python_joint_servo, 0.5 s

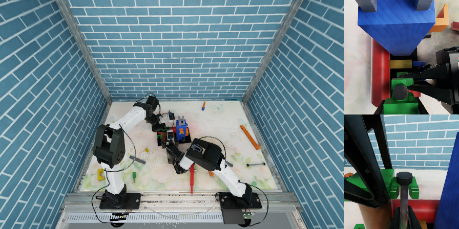R joints 60 137 59 81 51 -1, 367 63 89, 99 15 2, 15 -99 -2, 7. L joints -21 109 90 -55 26 58, 369 86 139, 8 -50 -86, -99 -13 -1, 36. Camera -123 35 861, 64 0 -77, 0 -100 -1
right.servo_j([1.043, 2.385, 1.028, 1.420, 0.891, -0.019])
right.gripper.move(0.007)
left.servo_j([-0.359, 1.910, 1.577, -0.951, 0.454, 1.019])
left.gripper.move(0.036)

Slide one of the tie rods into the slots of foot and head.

right.servo_j([1.043, 2.384, 1.028, 1.419, 0.891, -0.018])
right.gripper.move(0.022)
left.servo_j([-0.362, 1.919, 1.578, -0.963, 0.444, 1.019])
left.gripper.move(0.000)
